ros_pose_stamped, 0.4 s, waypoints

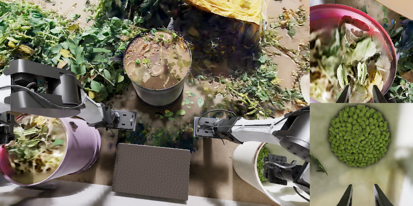R -135 -427 156, 1 1 -100, -100 7 -1, 34. L -89 495 375, -4 13 -99, 95 32 0, 36. Camera -83 -1 923, 23 7 -97, 9 -99 -5
right_pose: {position: {x: -0.1349, y: -0.4266, z: 0.1556}, orientation: {x: -0.683, y: 0.730, z: 0.002, w: 0.006}}
right_gripper: {position: 0.0335}
left_pose: {position: {x: -0.0891, y: 0.4947, z: 0.3753}, orientation: {x: -0.580, y: -0.811, z: -0.042, w: 0.056}}
left_gripper: {position: 0.0361}

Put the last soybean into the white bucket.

right_pose: {position: {x: -0.1332, y: -0.4251, z: 0.2808}, orientation: {x: -0.683, y: 0.730, z: 0.004, w: 0.011}}
left_pose: {position: {x: -0.0891, y: 0.4945, z: 0.3752}, orientation: {x: -0.580, y: -0.811, z: -0.042, w: 0.055}}
left_gripper: {position: 0.0363}
